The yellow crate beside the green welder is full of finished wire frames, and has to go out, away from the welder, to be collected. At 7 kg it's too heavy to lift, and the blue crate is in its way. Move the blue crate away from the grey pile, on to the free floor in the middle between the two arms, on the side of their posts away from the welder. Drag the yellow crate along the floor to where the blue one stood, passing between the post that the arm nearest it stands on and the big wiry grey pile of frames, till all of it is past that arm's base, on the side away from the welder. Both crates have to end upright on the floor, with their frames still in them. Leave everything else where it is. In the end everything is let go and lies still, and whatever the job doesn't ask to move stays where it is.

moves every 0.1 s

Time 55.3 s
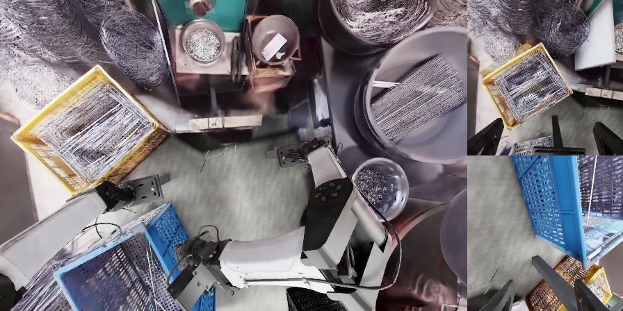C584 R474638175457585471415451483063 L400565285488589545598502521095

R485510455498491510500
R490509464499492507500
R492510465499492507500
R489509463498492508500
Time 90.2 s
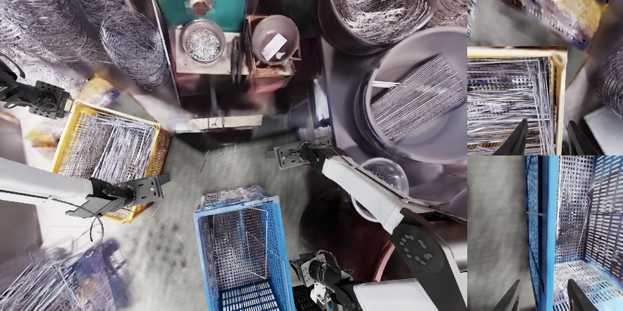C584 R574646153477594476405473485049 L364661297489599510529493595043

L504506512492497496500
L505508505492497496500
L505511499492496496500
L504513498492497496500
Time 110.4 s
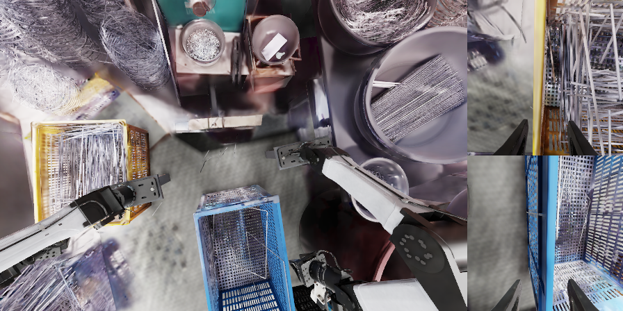C584 R574646153477594476405473485049 L361666181484599497490501600043

L495506494502504504500
L495504496502503504500
L495503496502503504500
L495504496502503504500
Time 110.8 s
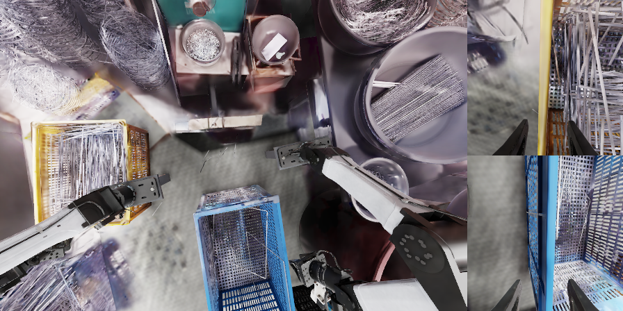C584 R574646153477594476405473485049 L361668179483599497491501600043

L496504496502503504500
L496503498502503504500
L496500500502502504500
L496498502502502504500
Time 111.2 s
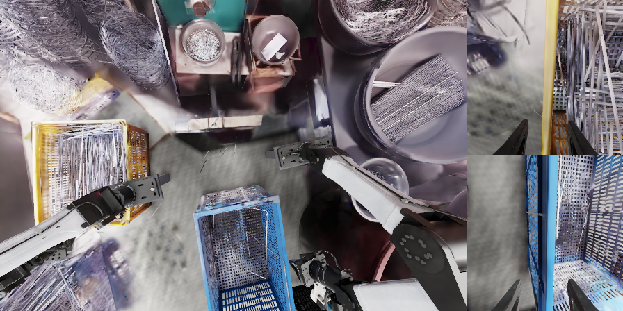C584 R574646153477594476405473485049 L361670177482598497492501600043

L496498503503502503500
L497498503503502503500
L497498503503502503500
L498498503502502502500
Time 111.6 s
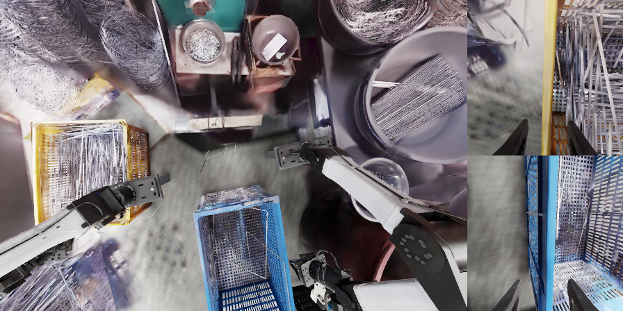C584 R574646153477594476405473485049 L360669178481598498492500600043

L499498503
L499499502
hold
hold
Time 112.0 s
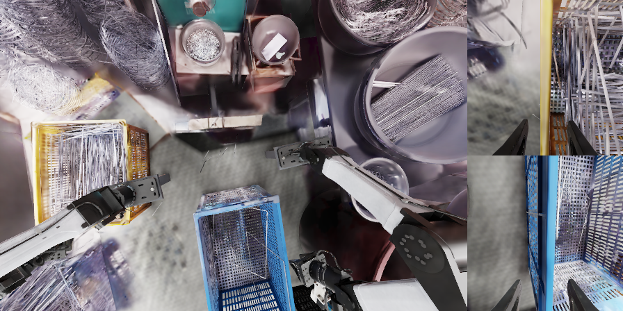C584 R574646153477594476405473485049 L360669178480598500494499600043

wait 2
L499507500
L498514499
L495527499
L493538499
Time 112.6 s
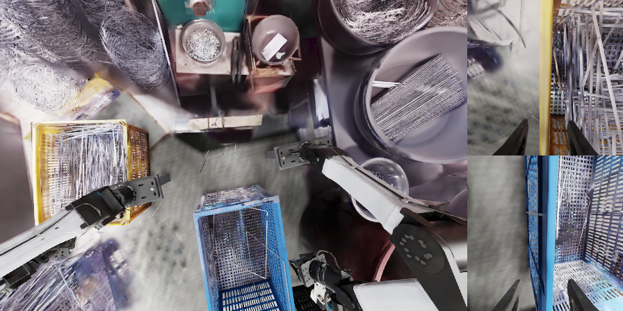C584 R574646153477594476405473485049 L360674178481598501494498600043

L490539497
L487534494
L486526494498499503500
L486521495497499503500
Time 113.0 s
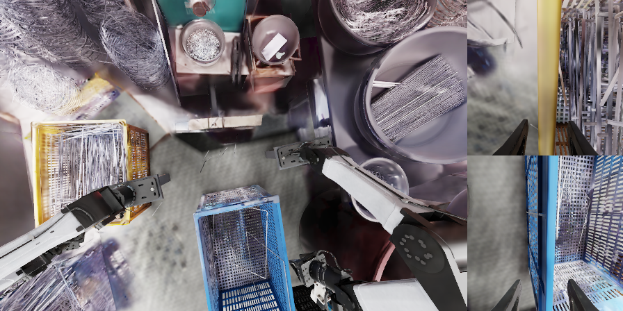C584 R574646153477594476405473485049 L358685177481598501494498600043

L490518497
L492517499
L494515499
L495513500
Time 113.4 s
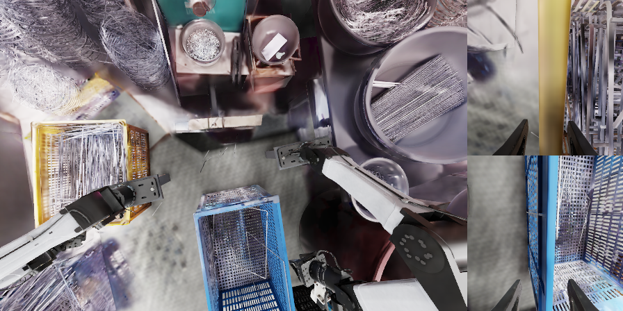C584 R574646153477594476405473485049 L356689176479598500494499600043

L497512500
L497513501
L498511501
L499509503500499499487
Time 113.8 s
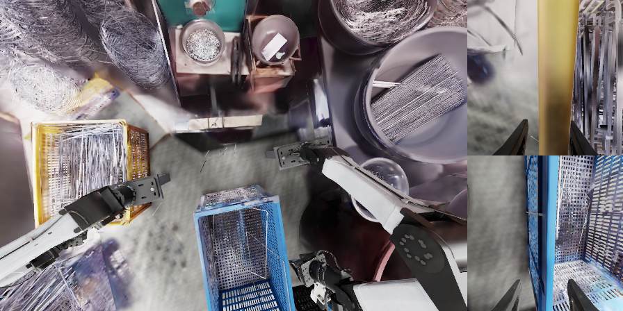C584 R574646153477594476405473485049 L355692176479598499494499600040

L500506504500499499487
L500505504500499499462
L501505503500498498469
L501505503500498498488
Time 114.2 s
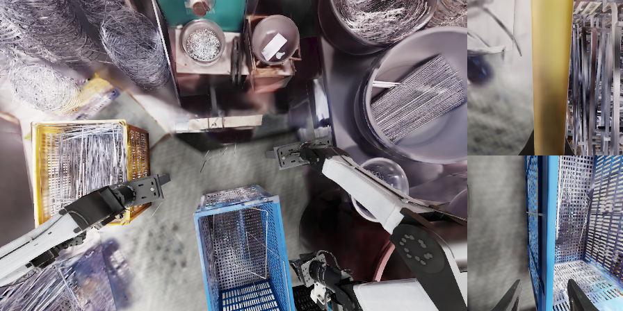C584 R574646153477594476405473485049 L355692177478598500494499600013

L502505502499498498487
L502505502499498498487
L502505502
L502505502
L502505502
L502505502
L502505502
L502505502
L502505502
L502505501
L503495497499497499490
L505483492499495500490
L507476489499494500490
L507472487498493500490
L509471486499493500490
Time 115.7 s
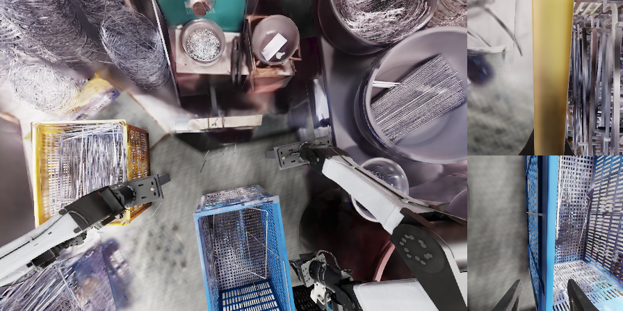C584 R574646153477594476405473485049 L356692177478598499493499600013

L510470486499493500490
L509471486499493501490
L508471487499493501490
L512471486499492501490
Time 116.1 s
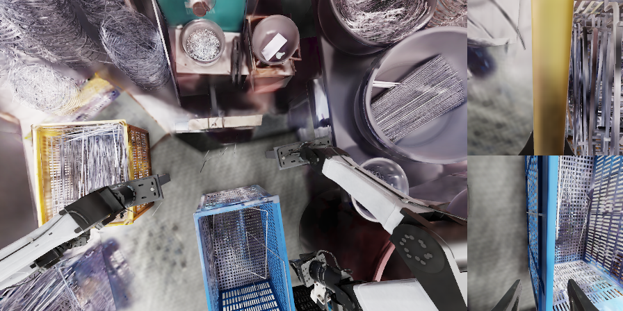C584 R574646153477594476405473485049 L359692175479598498490500600013

L512471486499492502490
L510472487499493502490
L508472487499493503490
L511472487499492503490
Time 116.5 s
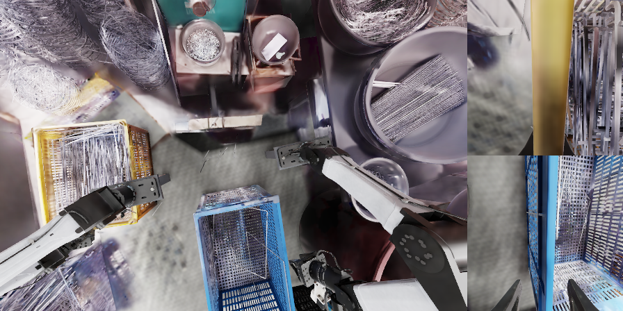C584 R574646153477594476405473485049 L364692174481598496486501599013

L511473487499493504490
L506471487499494505490
L510472488499493504490
L509473487499493505490
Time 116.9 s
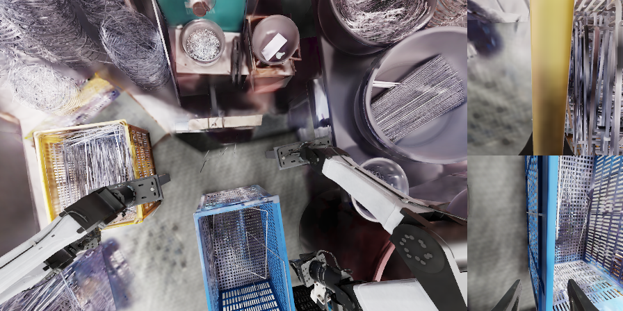C584 R574646153477594476405473485049 L370691172482598495481501598013

L506474490500494505490
L503474491499495505490
L503474491499495506490
L501474491499495506490
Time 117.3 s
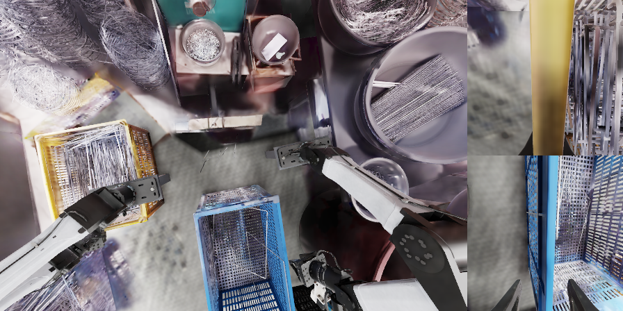C584 R574646153477594476405473485049 L375691171483598495477501597013

L500475490499495506490
L497475491499496507490
L496475492499497507490
L493475492498497507490
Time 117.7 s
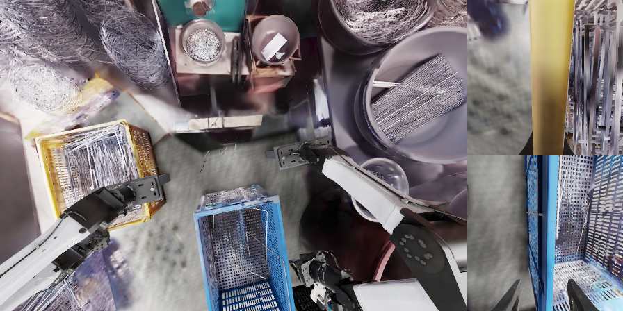C584 R574646153477594476405473485049 L378691170483598494474501597013

L489475492498498507490
L486479494499499507490
L485483495499500506490
L484485497499501506490
L484489500500502506490
L484493500500502506490
L483496502500503505490
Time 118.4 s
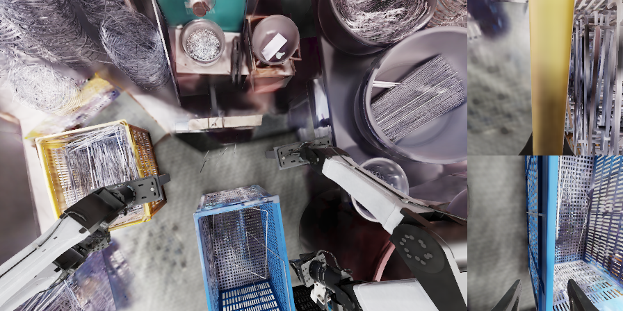C584 R574646153477594476405473485049 L378691170483598494474501597013

L484495503501503505490
L484496502501503505490
L483498502501503505490
L483499502501503505490
L500500500500500500490
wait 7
L499500500500500500532
L499500500500500500532
L501488501500500500524
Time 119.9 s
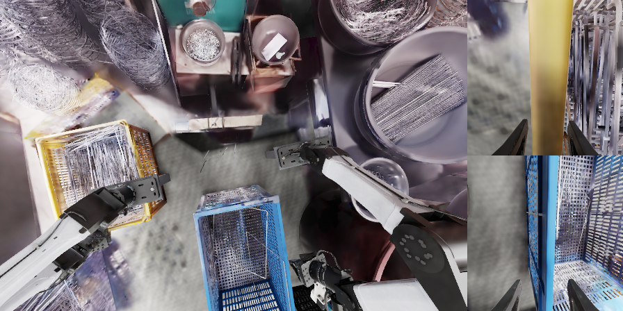C584 R574646153477594476405473485049 L378691170483598494474501597043

L504476501
L508455503
L511441505
L513439511
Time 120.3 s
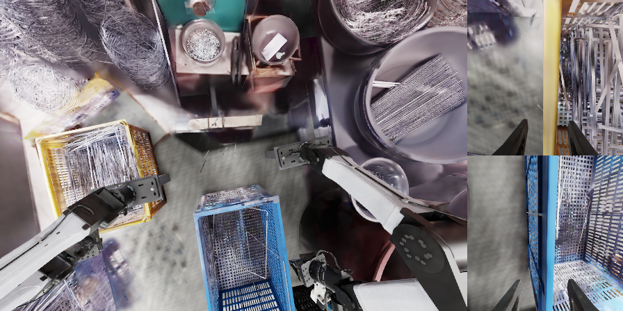C584 R574646153477594476405473485049 L377676169479597491475504597043

L517445518503500497500
L518462534506499495500
L517476547507499494500
L515489544507499493500
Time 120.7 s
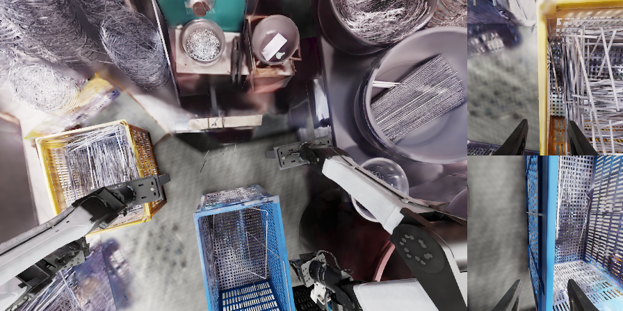C584 R574646153477594476405473485049 L378662176478597491478504597043

L511496543506497494500
L507499540504495495500
L504500542502495496500
L502500542501495496500
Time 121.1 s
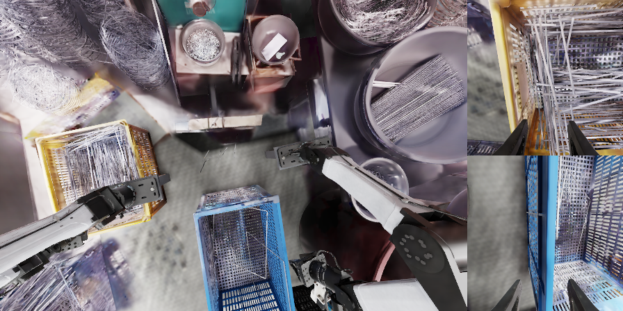C584 R574646153477594476405473485049 L377661191480598497481499598043

L501500539500493496500
L500500538499492497500
L503500524499491497500
L504500523498490497500
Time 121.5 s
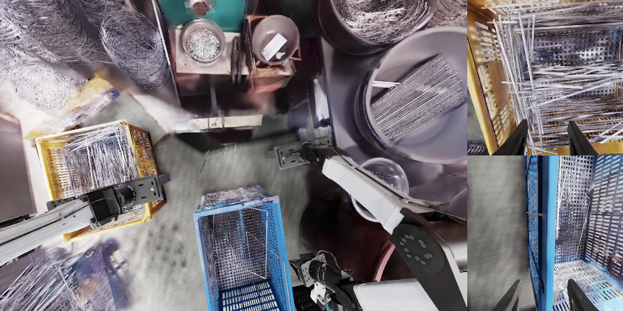C584 R574646153477594476405473485049 L375661204482598499483498598043

L502500525498490498500
L501501535498492498500
L503501523498492498500
L502501521497490498500
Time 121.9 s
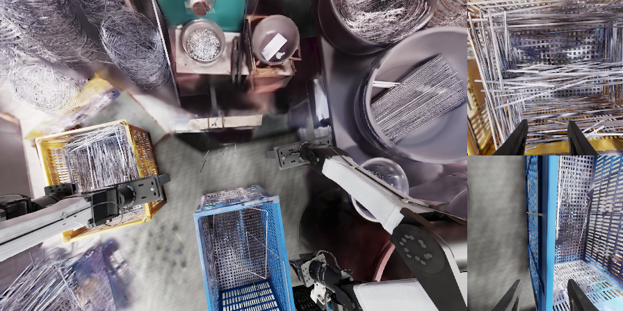C584 R574646153477594476405473485049 L374661216482598500483497598043

L501500523497490498500
L499500532497492498500
L498500520497491498500
L496501519496490498500
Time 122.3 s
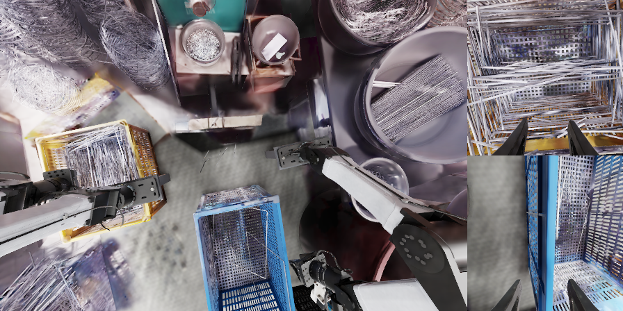C584 R574646153477594476405473485049 L373661227483599501482496598043

L496501522496490498500
L495501531496493498500
L497501519496492499500
L497501517495491499500
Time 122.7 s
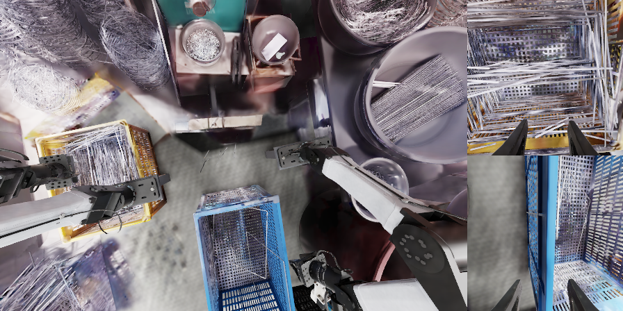C584 R574646153477594476405473485049 L371661239484599502482495598043

L498502520495492499500
L495502530495493499500
L493501534495494499500
L493501532495492499500
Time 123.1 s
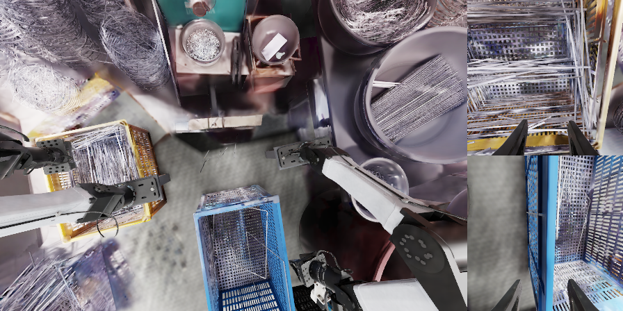C584 R574646153477594476405473485049 L369661252485599503481494598043

L494502530494492499500
L496503529494492499500
L496504529494493499500
L495503527494493499500
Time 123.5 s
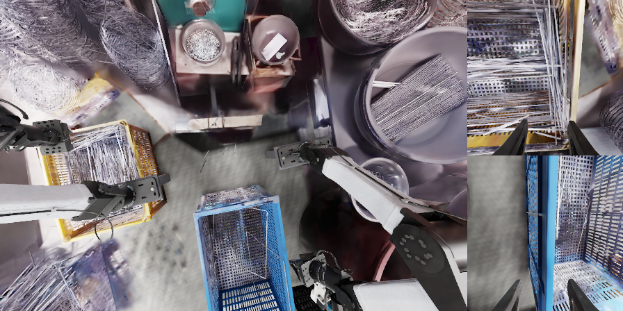C584 R574646153477594476405473485049 L367661267486599503480494598043

L494507525493494500500
L494510521493494500500
L495512516493495500500
L497510505493495500500
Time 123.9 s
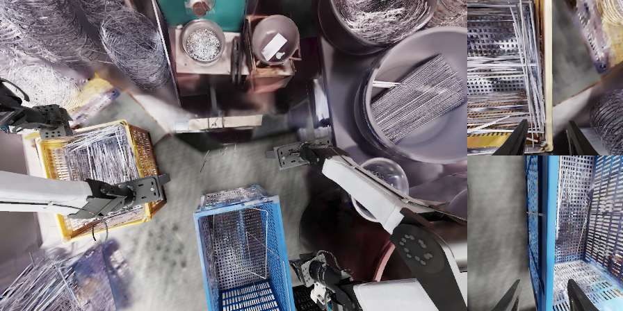C584 R574646153477594476405473485049 L365663278487599503479494598043

L496512499493495501500
L496515495493495501500
L496517495493496501500
L495515495494497502500
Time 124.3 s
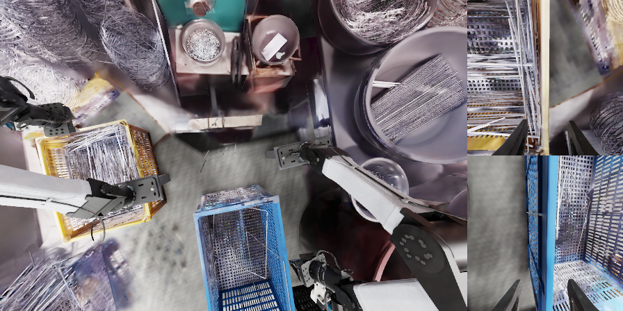C584 R574646153477594476405473485049 L365667279489599501477497597043

L494512497495497503500
L492510498496497503500
L492510498496497503500
L492511498496498503500
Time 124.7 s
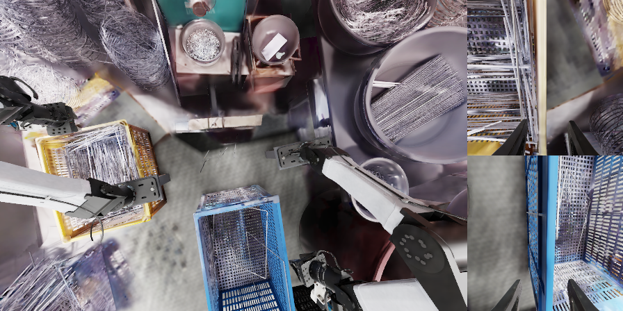C584 R574646153477594476405473485049 L364670280489599501477497597043

L494510497496498503500
L495507496496498503500
L495505495496498503500
L495504494496498503500
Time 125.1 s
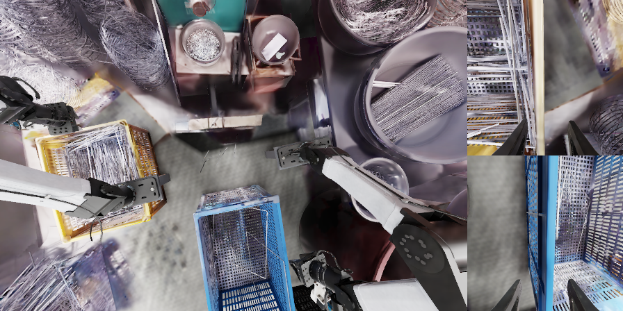C584 R574646153477594476405473485049 L363671281489599501477496597043

L496503494495498503500
L496504493495498503500
L497503494496498502500
L498502495497498501500
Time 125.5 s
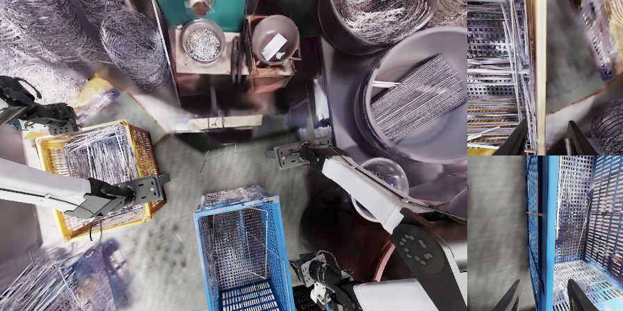C584 R574646153477594476405473485049 L363672280487599498476498597043

L499501496
L500500498
L501500498
L502500498
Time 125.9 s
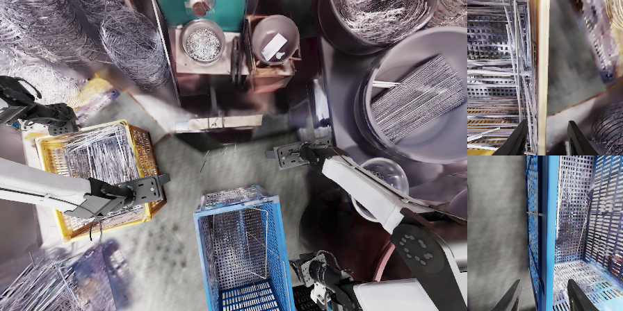C584 R574646153477594476405473485049 L362672280486599497475499597043

L502500499
hold
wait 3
L499508500
L497515500
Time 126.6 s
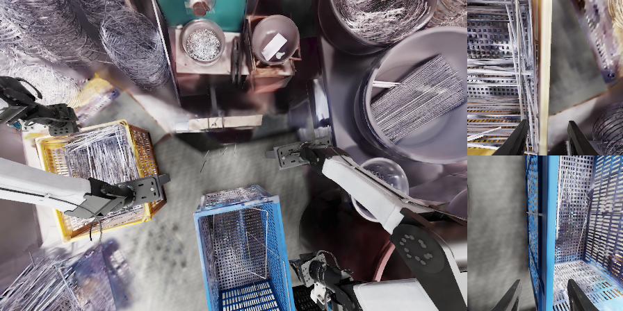C584 R574646153477594476405473485049 L363673279487599496475500597043

L495528500
L493536501
L490538503502501502500
L488533503503501503500
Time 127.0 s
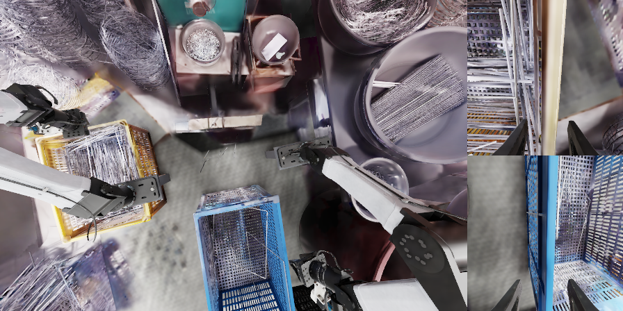C584 R574646153477594476405473485049 L364685278489599493475504597043

L486525505504501503500
L486519506504501504500
L487515506504501503500
L490514504503501503500
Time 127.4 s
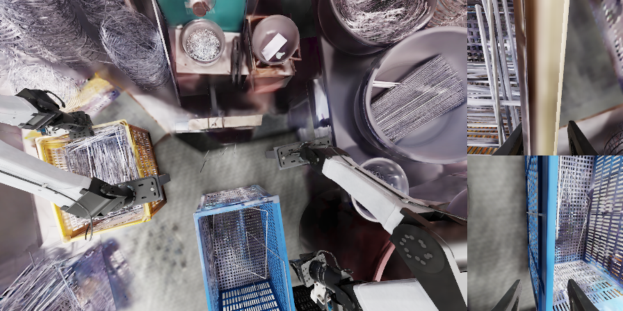C584 R574646153477594476405473485049 L362692278488599495474502597043

L492512502502501502500
L493510501
L493509501
L492509501
